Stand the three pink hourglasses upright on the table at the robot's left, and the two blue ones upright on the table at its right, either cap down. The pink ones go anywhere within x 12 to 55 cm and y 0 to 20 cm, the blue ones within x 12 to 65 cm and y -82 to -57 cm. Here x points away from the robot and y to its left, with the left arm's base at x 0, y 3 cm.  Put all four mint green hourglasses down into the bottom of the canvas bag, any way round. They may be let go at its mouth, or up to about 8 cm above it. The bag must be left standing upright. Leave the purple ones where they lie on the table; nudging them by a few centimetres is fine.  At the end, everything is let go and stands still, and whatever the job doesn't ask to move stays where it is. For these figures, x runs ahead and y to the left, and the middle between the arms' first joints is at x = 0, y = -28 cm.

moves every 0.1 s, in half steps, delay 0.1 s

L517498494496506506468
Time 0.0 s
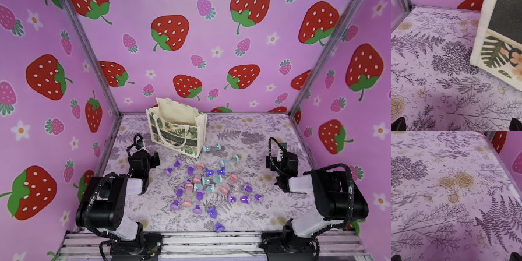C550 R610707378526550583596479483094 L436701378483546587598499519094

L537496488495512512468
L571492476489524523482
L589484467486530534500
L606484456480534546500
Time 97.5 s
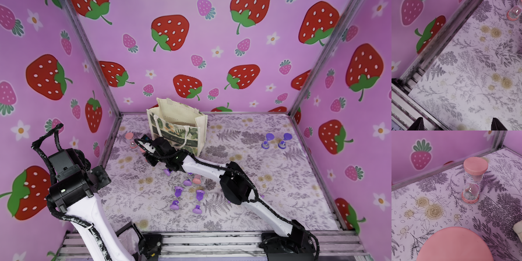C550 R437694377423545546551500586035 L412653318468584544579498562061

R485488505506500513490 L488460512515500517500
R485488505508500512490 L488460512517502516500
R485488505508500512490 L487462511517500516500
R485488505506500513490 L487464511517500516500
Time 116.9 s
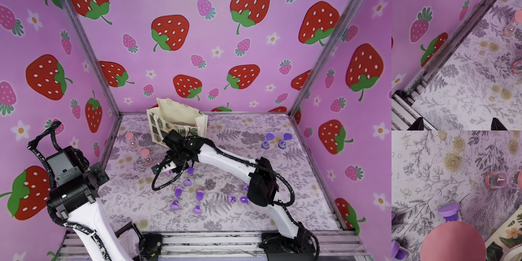C550 R470687352452586516456460581036 L410647320461577551579499561061

R347464520472542574490
R349464519472542574490
R353466519472540574490
R357464518473538576490
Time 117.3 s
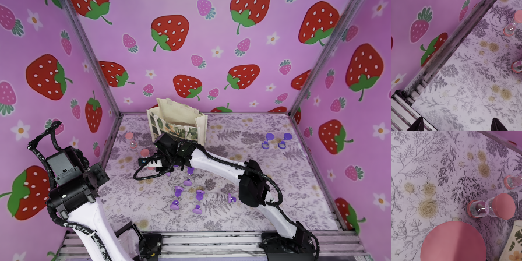C550 R452687354435574520485463592036 L410647320461577551579499561061

R365462520472538579490
R375460522475538580490
R387458525476540581490
R399456526478540582490
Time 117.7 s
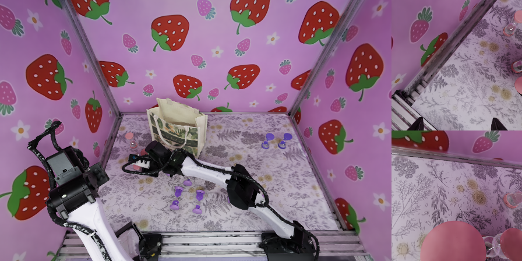C550 R436691354422558524511476596036 L410647320461577551579499561061

R421454526480536577490
R441456525483534573490
R461470521487526560490
R474486520493520548490
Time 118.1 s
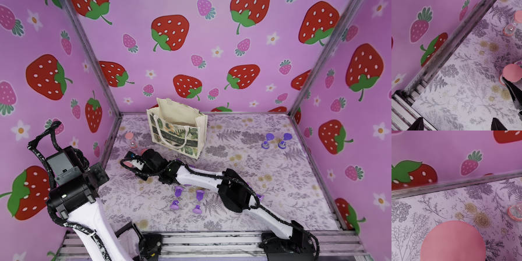C550 R426691355415540533532492594036 L410647320461577551579499561061

R481496516498512537490
R485500514501508529490
R487494511503504523490
R488484508504502521490
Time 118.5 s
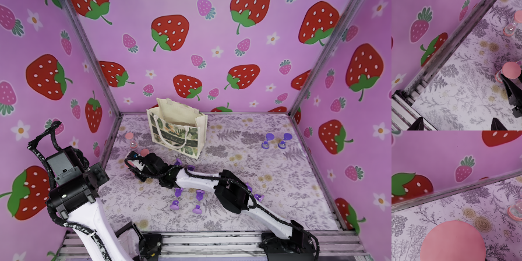C550 R425693356413533537539498592036 L410647320461577551579499561061

R487482506504502521490
R488482508503502519490
R490484507504502518490
R489488505504502516490
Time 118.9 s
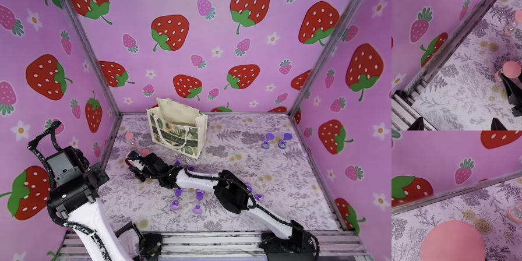C550 R424693356413531538539499592036 L410647320461577551579499561061

R489488505504502516490
R489488505504502516490
R489488505504500516490
R489488505504500516490
R489488505504500516490
R489488505504500516490
R489488505504500516490
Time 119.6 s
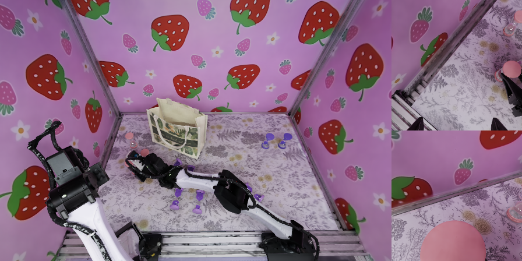C550 R424693357413531538540499592036 L410647320461577551579499561061

R491488504504500513490
R493486504504500512490
R495480503503500510490
R495476503503500510490
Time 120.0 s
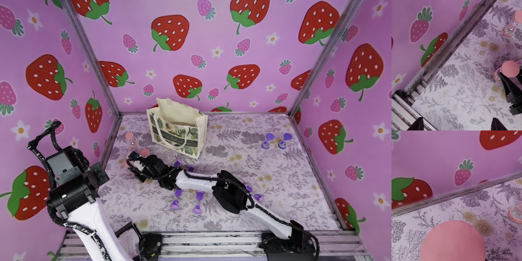C550 R424694357412529538540500592036 L410647320461577551579499561061

R496478502504500509490
R496480502504500507490
R496480502504500507490
R496480502504500507490
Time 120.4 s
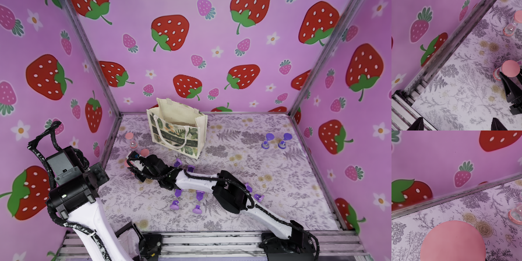C550 R424694357412528539540500592036 L410647320461577551579499561061

R496482502504500507490
R496482502504500507490
R496482502504500507490
R496482502504500507490
R496482502504500507490
R496484502503500505490
R498488501
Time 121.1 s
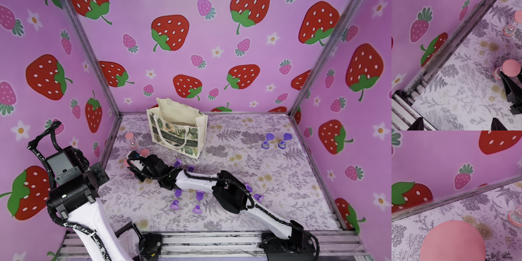C550 R423692357412526539540500592036 L410647320461577551579499561061

R498492501
R500494500
R500494500
R500510500
R500526500
R500544500
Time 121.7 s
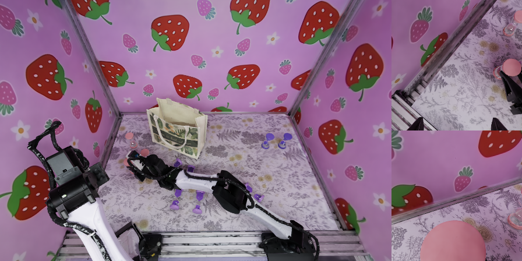C550 R423692357411524539540500592036 L410647320461577551579499561061

R500560500
R500560500
R500554500
R500534500
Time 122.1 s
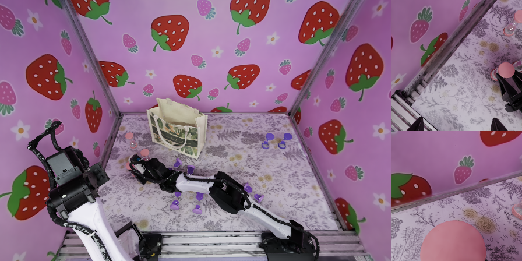C550 R423701357412526539540500592036 L410647320461577551579499561061

R498520501
R500516500
R500518500
R502520499
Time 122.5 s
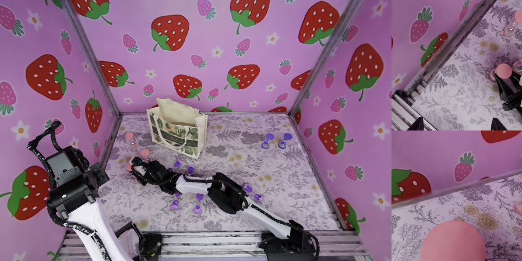C550 R423703357411524539540500592036 L410647320461577551579499561061

R503518501
R502520499
R502520499
R502520499
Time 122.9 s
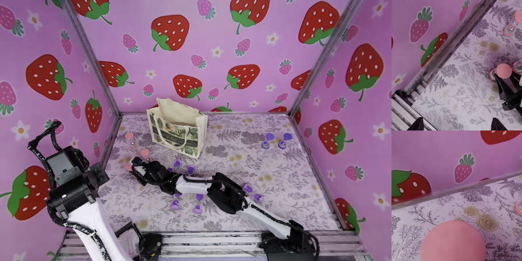C550 R423703357411523539540500592036 L410647320461577551579499561061

R502520499
R504520498
R503518501
R502518499
R504518498
R504518500
R504520498
R504518498
R504518500
R504518498
R504518498
R504518498
R504518498
R504518500
R503518501
R502518499
R502518499
R503518501
R503518501
R502518499
R502502499497500495527
R502484499497500495527
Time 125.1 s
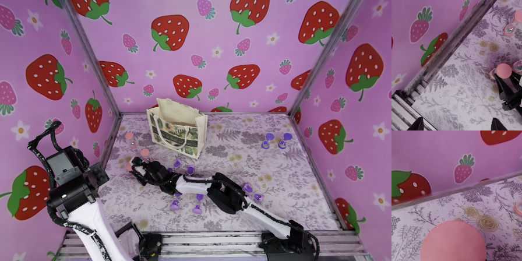C550 R423703357411522539540500592036 L410647320461577551579499561061

R502486499497500495524
R502480499
R502454499
R504430500
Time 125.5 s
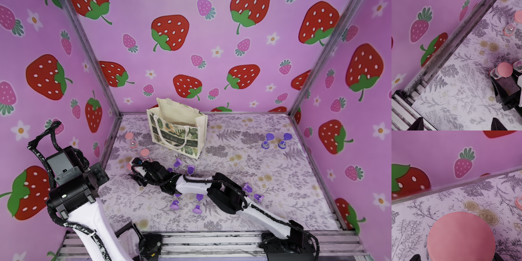C550 R423705357412526539540500592061 L410647320461577551579499561061

R521396492
R538360486
R566320472504500509500
R585294464507500514500
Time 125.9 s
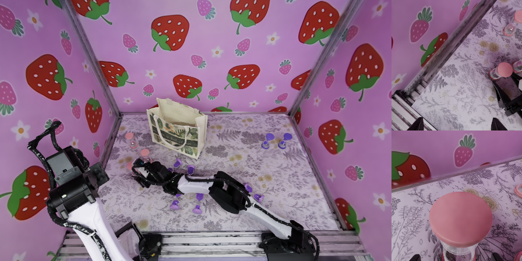C550 R428705355414533538540500592061 L410647320461577551579499561061

R592310461508500516500
R586334462508500516500
R572376469506500513500
R561410474504500507500
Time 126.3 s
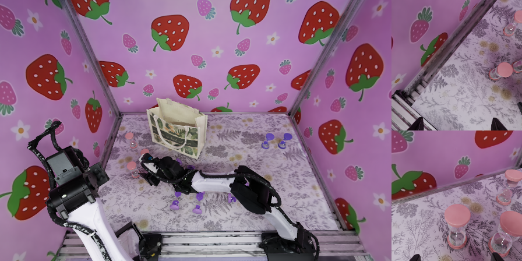C550 R443685348413531538540500592061 L410647320461577551579499561061

R542426481504500507500
R531432487504500507500
R518432491504500509500
R511434495504500509500
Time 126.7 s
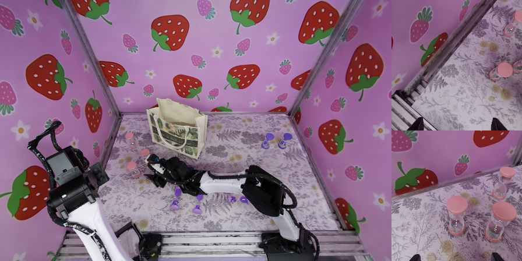C550 R450682346413533538540500592061 L410647320461577551579499561061

R507434496504500509500
R507438496504500509500
R505438497504500509500
R505438497504500509500
R507438496504500509500
R507438496504500509500
R507438496504500509500
R507438496504500509500
R505438497504500509500
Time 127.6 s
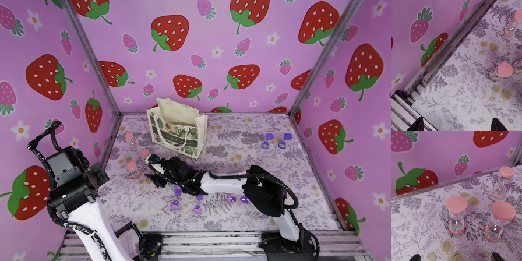C550 R450682345413533538540500592061 L410647320461577551579499561061

R505442497504500509500
R504460498503500505500
R502482499
R500490500
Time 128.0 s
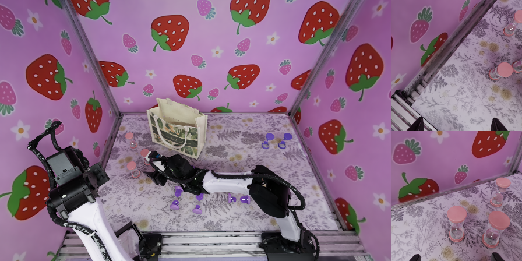C550 R451675345412529538540500592061 L410647320461577551579499561061

R500490500
R500490500
R500490500
R500490500
R500488500
R500488500
R500488500
R500488500
R500488500
R500488500
R500488500
R500488500
R500488500
R500488500
R498490501
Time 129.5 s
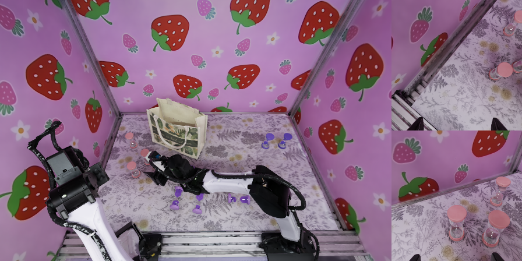C550 R451675345412529538540500592061 L410647320461577551579499561061

R498494501
hold
hold
R498496501
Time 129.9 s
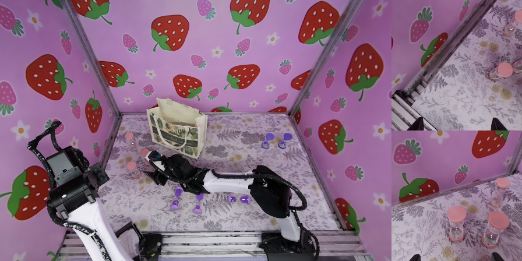C550 R451675345412529538540500592061 L410647320461577551579499561061

R498496501
R498496501
R498496501
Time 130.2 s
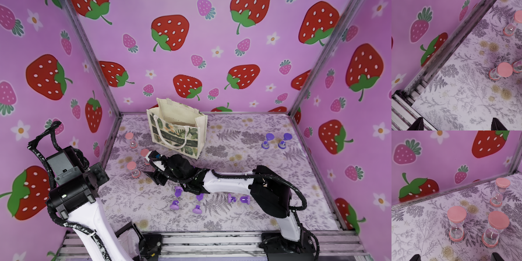C550 R451675345412529538540500592061 L410647320461577551579499561061

done
